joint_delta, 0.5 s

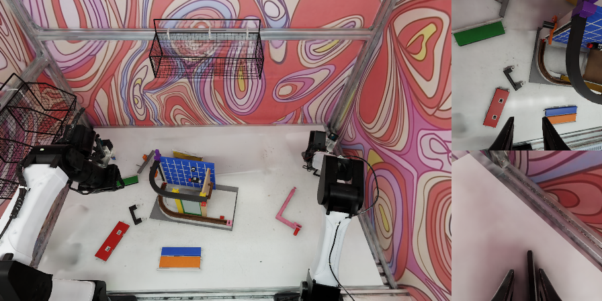R joints -10 132 87 -6 23 24, 532 -475 14, 50 -49 -71, -70 -72 0, 23. L joints -1 80 82 -75 10 -4, 286 264 221, 28 -19 -94, -1 -98 20, 28. Camera -120 -59 872, 64 -1 -77, -1 -100 0

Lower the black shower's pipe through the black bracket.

R498509517495498498477 L500500498502500500501
